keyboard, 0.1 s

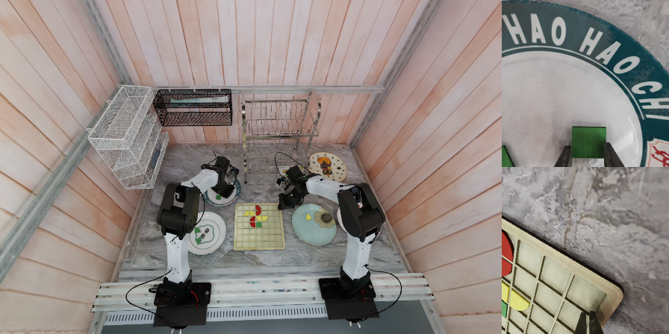R 147 872 446, -45 89 -3, 84 43 34, 2. L -111 873 525, 15 96 22, 82 0 -57, 23. Camera 892, 1 78 62, 100 -1 0

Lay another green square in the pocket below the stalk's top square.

R> x1 L> d1 r10 x9
